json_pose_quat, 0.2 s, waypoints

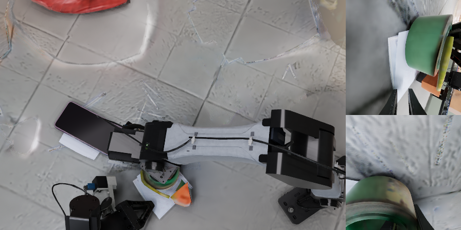R 245 -48 32, 3 -10 -99, 37 -92 10, 22. L 179 51 24, 2 -81 -59, 3 -59 81, 17. Camera 114 24 950, 23 -14 -96, -53 -85 0
{"right": {"position": [0.245, -0.048, 0.032], "rotation": [0.052, 0.980, 0.190, 0.003], "gripper": 0.022}, "left": {"position": [0.179, 0.051, 0.024], "rotation": [0.453, 0.891, 0.018, 0.004], "gripper": 0.017}}

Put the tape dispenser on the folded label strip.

{"right": {"position": [0.245, -0.048, 0.031], "rotation": [0.052, 0.980, 0.190, 0.002], "gripper": 0.000}, "left": {"position": [0.180, 0.050, 0.025], "rotation": [0.455, 0.890, 0.019, 0.006], "gripper": 0.016}}
